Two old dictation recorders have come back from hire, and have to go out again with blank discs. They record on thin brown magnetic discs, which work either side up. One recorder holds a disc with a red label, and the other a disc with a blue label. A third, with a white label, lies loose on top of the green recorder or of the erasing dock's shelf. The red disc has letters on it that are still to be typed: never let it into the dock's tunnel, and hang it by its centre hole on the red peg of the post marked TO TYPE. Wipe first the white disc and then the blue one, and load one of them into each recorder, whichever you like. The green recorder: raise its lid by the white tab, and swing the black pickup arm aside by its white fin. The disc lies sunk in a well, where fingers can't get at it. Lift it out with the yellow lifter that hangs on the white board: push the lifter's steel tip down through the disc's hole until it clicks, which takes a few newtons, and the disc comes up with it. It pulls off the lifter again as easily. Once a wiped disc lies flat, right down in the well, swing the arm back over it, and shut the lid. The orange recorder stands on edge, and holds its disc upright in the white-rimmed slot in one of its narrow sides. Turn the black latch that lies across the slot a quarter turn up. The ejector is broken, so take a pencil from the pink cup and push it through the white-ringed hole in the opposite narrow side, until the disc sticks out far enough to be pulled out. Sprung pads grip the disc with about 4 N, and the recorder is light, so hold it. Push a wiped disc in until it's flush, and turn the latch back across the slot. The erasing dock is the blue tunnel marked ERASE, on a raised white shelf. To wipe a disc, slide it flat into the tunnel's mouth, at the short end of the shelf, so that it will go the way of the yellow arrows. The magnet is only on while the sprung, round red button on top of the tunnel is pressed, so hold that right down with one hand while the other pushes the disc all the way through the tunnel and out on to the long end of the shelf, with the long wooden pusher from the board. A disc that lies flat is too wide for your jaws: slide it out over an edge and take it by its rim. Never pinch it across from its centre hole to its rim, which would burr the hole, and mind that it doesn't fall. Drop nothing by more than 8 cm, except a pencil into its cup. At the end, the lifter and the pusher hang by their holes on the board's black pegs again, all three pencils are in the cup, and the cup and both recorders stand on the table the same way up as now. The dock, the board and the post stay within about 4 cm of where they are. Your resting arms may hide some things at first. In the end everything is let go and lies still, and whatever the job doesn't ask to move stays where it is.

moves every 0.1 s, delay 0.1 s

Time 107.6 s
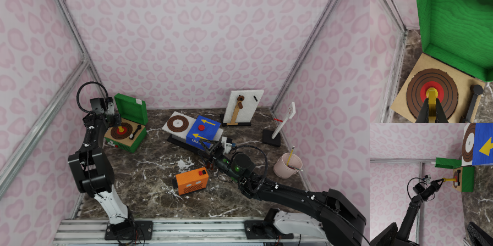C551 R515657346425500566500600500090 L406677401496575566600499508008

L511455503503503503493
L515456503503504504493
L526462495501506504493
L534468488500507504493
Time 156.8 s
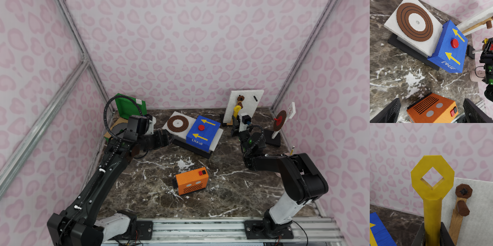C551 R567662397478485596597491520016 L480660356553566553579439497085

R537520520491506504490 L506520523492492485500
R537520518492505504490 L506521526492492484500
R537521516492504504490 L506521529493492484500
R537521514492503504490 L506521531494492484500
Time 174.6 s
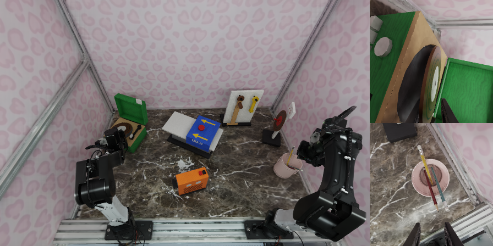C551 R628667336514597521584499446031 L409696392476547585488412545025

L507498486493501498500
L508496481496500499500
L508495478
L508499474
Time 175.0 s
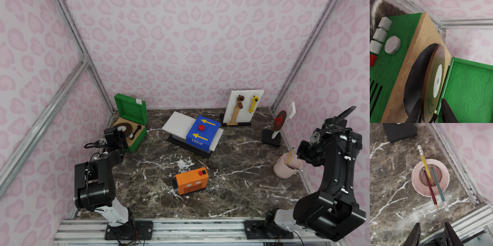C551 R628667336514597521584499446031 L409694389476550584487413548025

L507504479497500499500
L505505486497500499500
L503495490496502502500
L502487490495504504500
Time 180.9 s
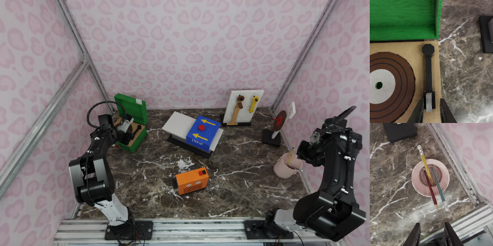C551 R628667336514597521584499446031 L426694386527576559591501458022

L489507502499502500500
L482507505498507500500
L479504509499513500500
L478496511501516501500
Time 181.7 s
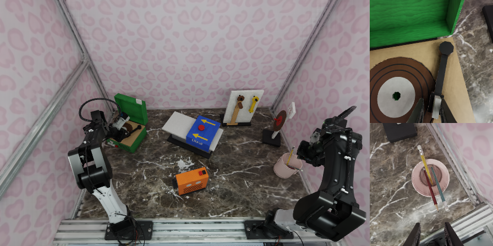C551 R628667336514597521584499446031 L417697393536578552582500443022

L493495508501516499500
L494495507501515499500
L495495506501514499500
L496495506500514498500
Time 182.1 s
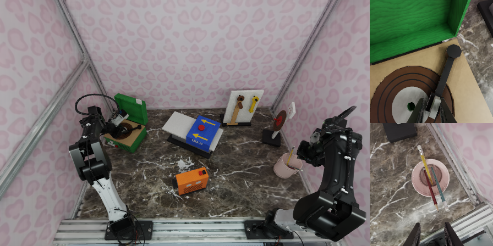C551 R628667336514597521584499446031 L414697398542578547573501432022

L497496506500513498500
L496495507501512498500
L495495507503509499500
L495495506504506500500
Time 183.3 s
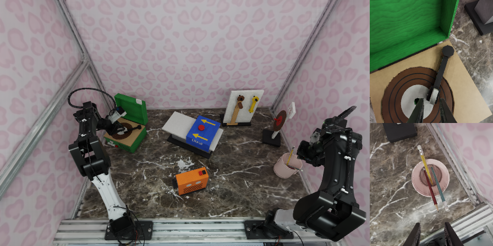C551 R628667336514597521584499446031 L412688396546577544568501427022

L499488492
L501493493
L501493494
L501493494
L500493494
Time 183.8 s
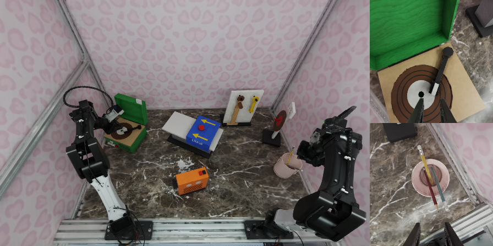C551 R628667336514597521584499446031 L411686395546577545569501428022

L500493495
L499493497
L500493498
L500495500
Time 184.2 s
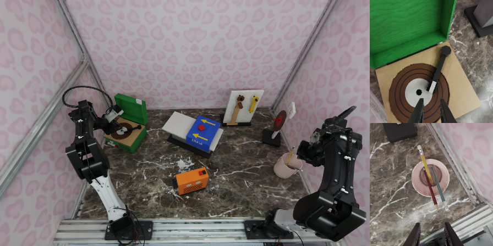C551 R628667336514597521584499446031 L411685394546577544570500428022

L500497500
hold
hold
L508491502502493502500
L516482503503486505500
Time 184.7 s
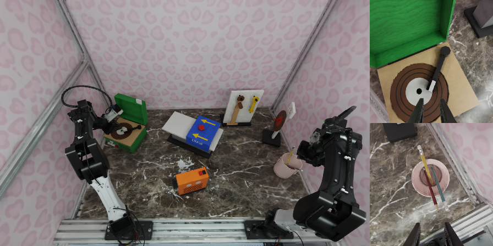C551 R628667336514597521584499446031 L411685394545577545570500429022

L521475503504481508505
L521470509507478511505
L516475512507475511506
L510482513507472510500
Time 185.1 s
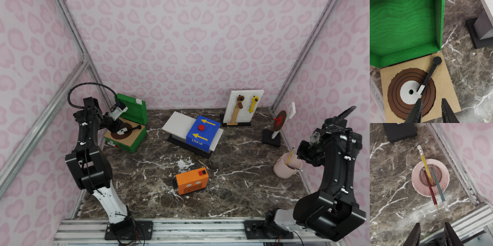C551 R628667336514597521584499446031 L421675391532578555581508442027

L507486514507470509505
L506486514508470508500
L505483515510469507505
L504481515512469507500
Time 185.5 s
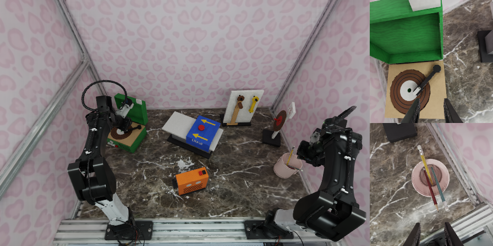C551 R628667336514597521584499446031 L427671392515577562591515460032

L504481515514469506505
L504482515515469505500
L503482515516469504505
L502481516517469504500
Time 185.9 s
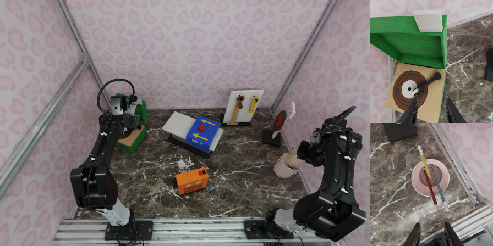C551 R628667336514597521584499446031 L434666394494570571597522487038

L502481516518469503500
L502482515518470502500
L501483515519470502500
L501486516519470502500
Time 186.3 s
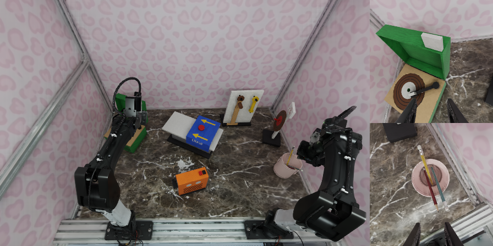C551 R628667336514597521584499446031 L439661397476560576597523512040

L502490518519470501500
L502495520519471501500
L502494522520471501500
L502488522522471501500
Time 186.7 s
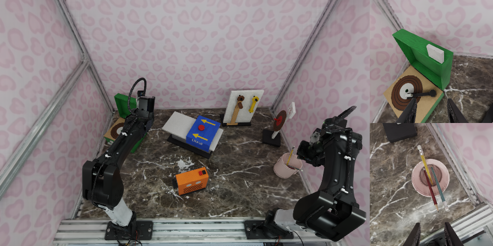C551 R628667336514597521584499446031 L443661400459550576591520536040

L501484521523473501500
L500486518521476502500
L499489515518479502500
L498492511514483502500
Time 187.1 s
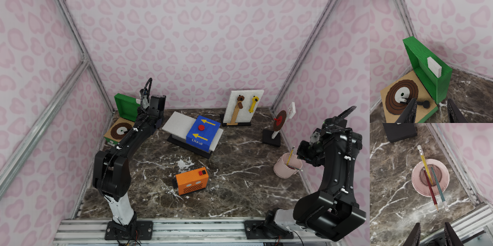C551 R628667336514597521584499446031 L445658405444538574582512556040

L499494510512485502500
L501496509512486502500
L503497511512486502500
L504500511512486502500
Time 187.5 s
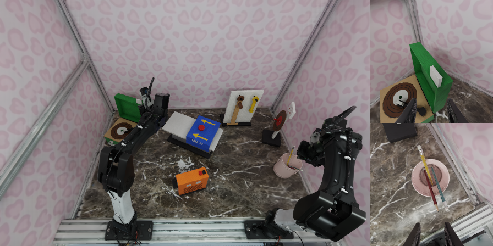C551 R628667336514597521584499446031 L445656408437531571576506565040

L503500509510488502500
L502500506507490502500
L501500503505493503500
L501501503504494503500
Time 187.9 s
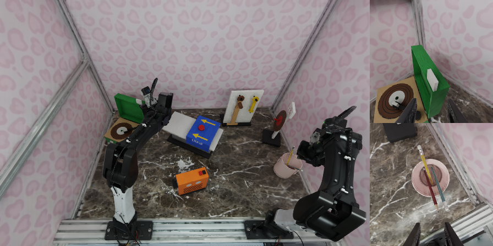C551 R628667336514597521584499446031 L445655409433527569572502569040

L502504502502495503500
L502505502502495503500
L502505502501496502500
L501502502501498502500
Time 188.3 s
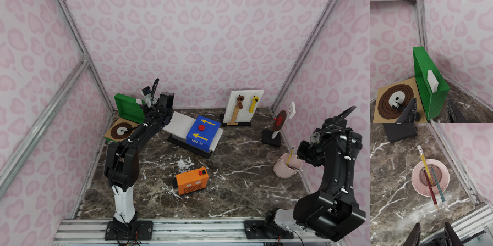C551 R628667336514597521584499446031 L446656410430525567570503572040

hold
L499497500
hold
hold
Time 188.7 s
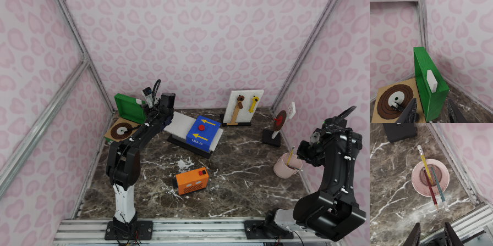C551 R628667336514597521584499446031 L446656410429524566568501573040

hold
hold
L494502504
L487504508
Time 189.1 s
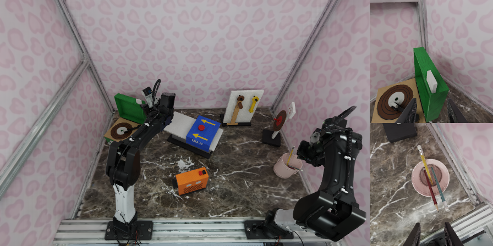C551 R628667336514597521584499446031 L446655410429523566569502573040

L485505512
L482508515
L483510517
L486511518498501500500
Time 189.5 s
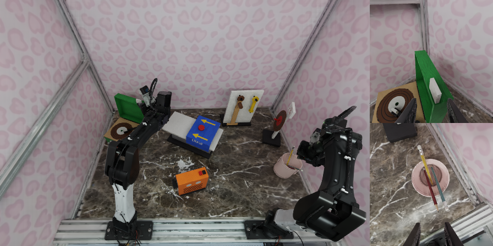C551 R628667336514597521584499446031 L441656413428523566568502573040

L488509518
L488505518
L487502505505501495500
L486500493511500490500
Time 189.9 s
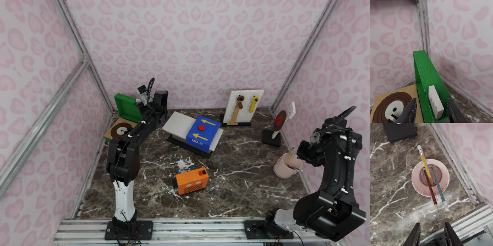C551 R628667336514597521584499446031 L437658416428523565567504574040

L487501479515500486500
L486496469520499482500
L484496464522498480500
L484498465523497478500
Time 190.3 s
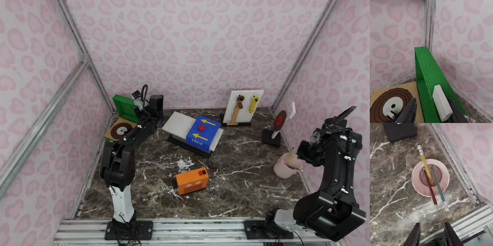C551 R628667336514597521584499446031 L433660408430524567566486574040

L485501467524497477496
L484503467524496477500
L484506467525496477495
L484508467525496477500
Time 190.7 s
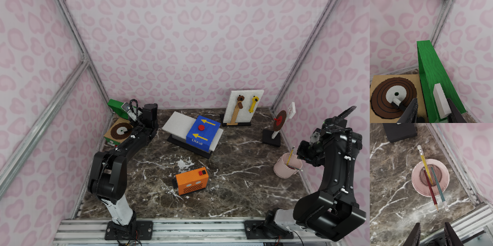C551 R628667336514597521584499446031 L429663397432524569558460571036

L485511468525496477500
L486513469525497476500
L487516471525497476495
L488518473526497476495
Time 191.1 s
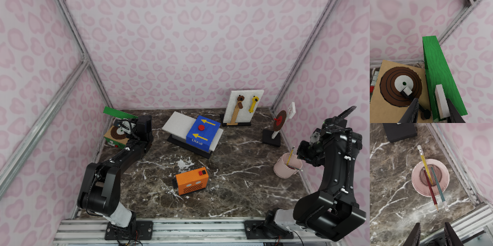C551 R628667336514597521584499446031 L424670386433524571544437563033

L489521476526497476500
L491523477525498476500
L492525480525498476500
L494525482526498475500
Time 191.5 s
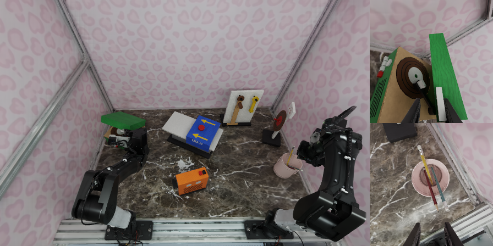C551 R628667336514597521584499446031 L421681377435524572527419552031

L495527486526499475500
L496530488526499475500
L498528493523499478500
L500522496520500481500
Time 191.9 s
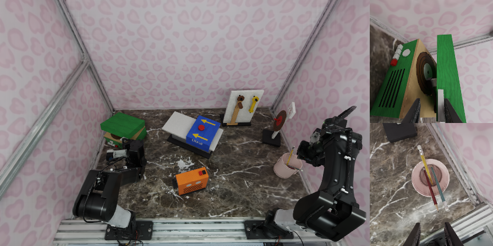C551 R628667336514597521584499446031 L419693372437524574507407536030

L501512500518500484500
L500510500517500486500
L501512500515500487500
L501515499513500487500
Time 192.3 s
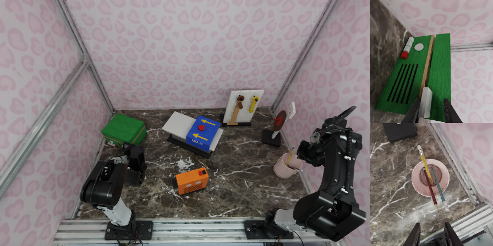C551 R628667336514597521584499446031 L419698371439522576495403524030

L500508499510500490500
L500502500508501493500
L506497493505501495500
L511499486503502496500
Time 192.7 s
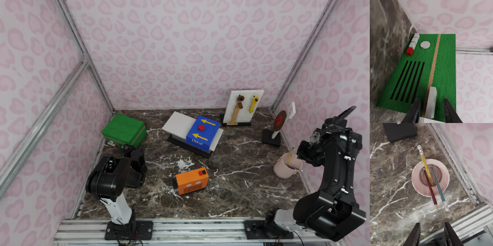C551 R628667336514597521584499446031 L419699371439520577488402516030

L513499482501501497500
L510497486
L506497488
L504501487
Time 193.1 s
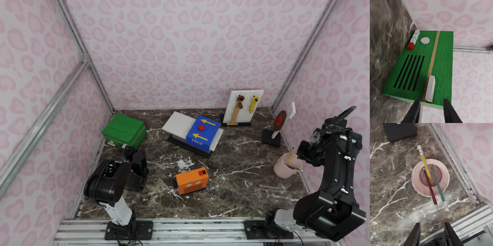C551 R628667336514597521584499446031 L423698368441519578487402514030

L505503486
L505502487
L504502487
L504502487
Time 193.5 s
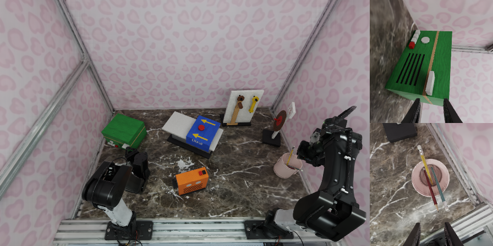C551 R628667336514597521584499446031 L425697366440519578487402514030

L504502488
L502503490
L500503492
L499504494
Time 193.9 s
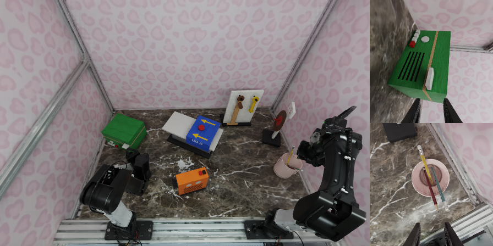C551 R628667336514597521584499446031 L426697364440519578487402514030

L499504495
L500504495
L500504495
L500503496
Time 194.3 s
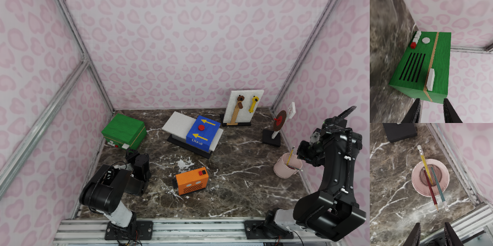C551 R628667336514597521584499446031 L426697363440520577487402515030

L500501498
hold
hold
hold
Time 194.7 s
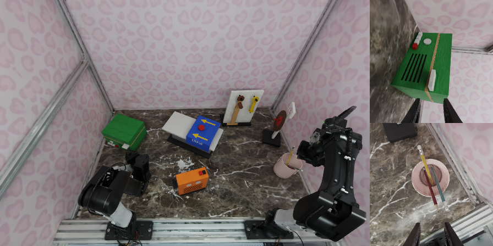C551 R628667336514597521584499446031 L425698362440520577486402515030

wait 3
L507496497495505505500
L514491493491509511500
L518487491487512516500
L519489490484513519500
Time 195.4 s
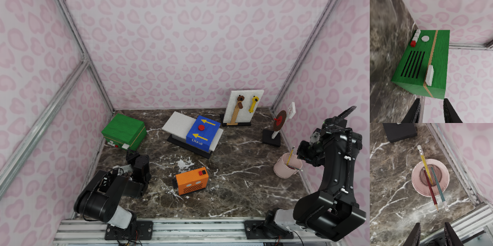C551 R628667336514597521584499446031 L429694361444519581492402518030

L517494489481513522500
L517497488480513523500
L516499488479514524500
L516499488479514525500
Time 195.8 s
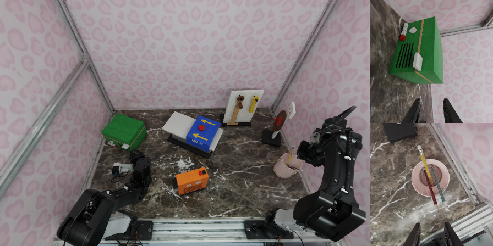C551 R628667336514597521584499446031 L435688358452520586513405529030

L516499488480514525504
L516499488480514526500
L516497489481514526500
L516493490482514525500
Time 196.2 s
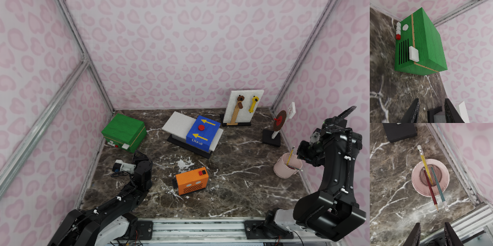C551 R628667336514597521584499446031 L440687353460524589537416539033

L516490491483515525500
L515489490484515525500
L515490489484515525500
L515491488484515525500
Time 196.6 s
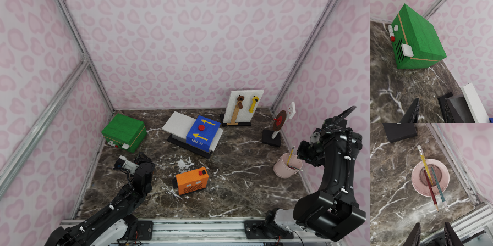C551 R628667336514597521584499446031 L446683349469528591559431542033

L514489488485515525500
L512489487485515524500
L511489487485516524500
L511489486486516524500
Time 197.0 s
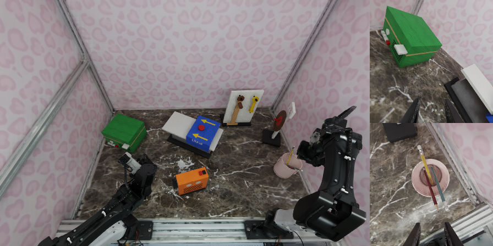C551 R628667336514597521584499446031 L450680346476533591576447539033

L511490486486517525500
L511491485486517525500
L511491486487517524500
L511492485488517524500
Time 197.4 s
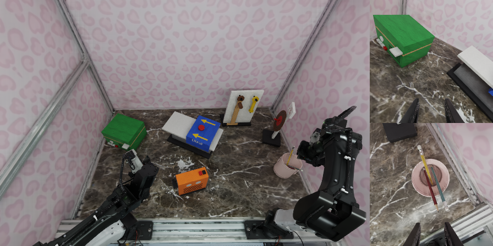C551 R628667336514597521584499446031 L454676341484539591590468529033

L510493486490517524500
L510493486491517524500
L510495488492516524500
L512495488493516523500
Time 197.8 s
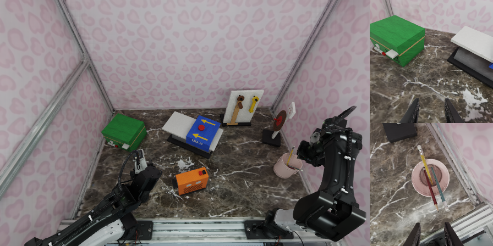C551 R628667336514597521584499446031 L459675336493546588599493512033

L512498490495516524500
L511499491496515524500
L510500493498515524500
L511499494499515524500
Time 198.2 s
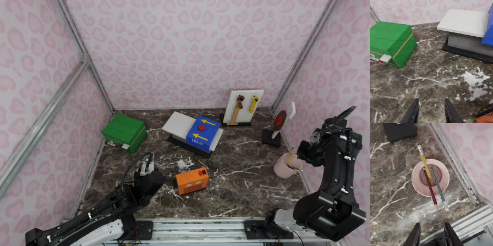C551 R628667336514597521584499446031 L463677332498551586599512495033

L511499494501515524500
L511500494502514524500
L510500494503514524500
L509502494504514524500
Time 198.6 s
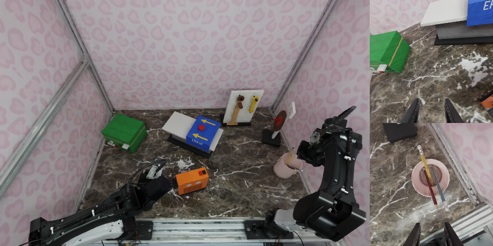C551 R628667336514597521584499446031 L469680329504552585590535474033

L508503494504514524500
L507505493504514524500
L506507492504514525500
L505507492505515525500
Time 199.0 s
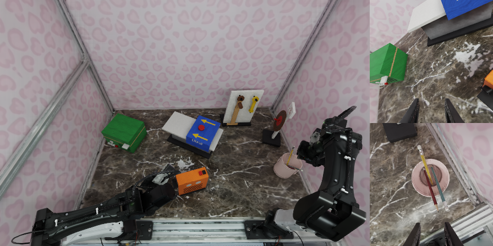C551 R628667336514597521584499446031 L473681326508552585578550462033

L503507491506515525500
L503506491506515524500
L503505490507515524500
L502505490507516524500
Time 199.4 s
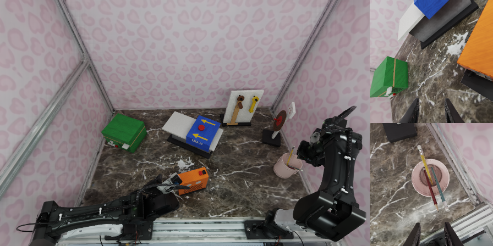C551 R628667336514597521584499446031 L476685321514551585554568450033

L501506490508516524500
L501506490508516523500
L502505489509516523500
L502505489509516522500
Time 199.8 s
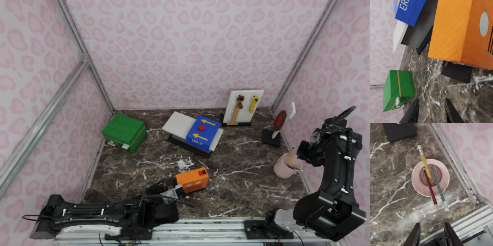C551 R628667336514597521584499446031 L478688316520551584528579445033

L504504489510516521500
L506504490511515520500
L504501495509511516500
L505499498508507512500
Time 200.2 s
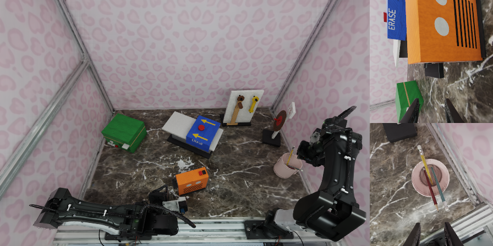C551 R628667336514597521584499446031 L481691311527550583503585448034

L506497500508505509500
L508497500507504508500
L509496499507504507500
L509495500506504505500
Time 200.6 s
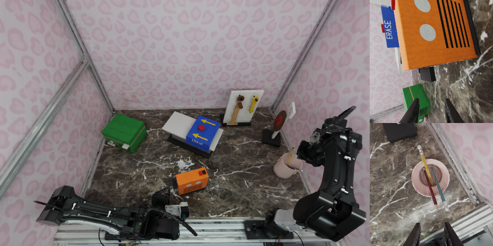C551 R628667336514597521584499446031 L482692310527549583493587451034

L510493499506504504500
L511493500506504503500
L509493500505503502500
L506492501505501501500
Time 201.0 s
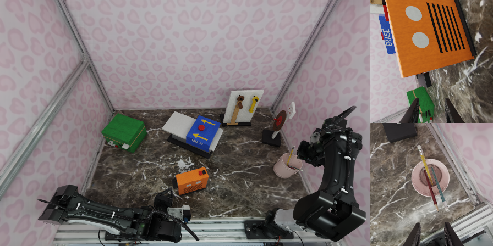C551 R628667336514597521584499446031 L484692309528549583486587453034

L504492502504500500500
L503493502504500500500
L503492503504499499500
L502492503504499499500
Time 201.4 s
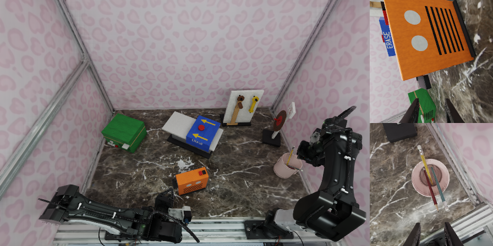C551 R628667336514597521584499446031 L485692309529548583485588455034

L502493502503499499500
L502494502
L502495501
L502497500
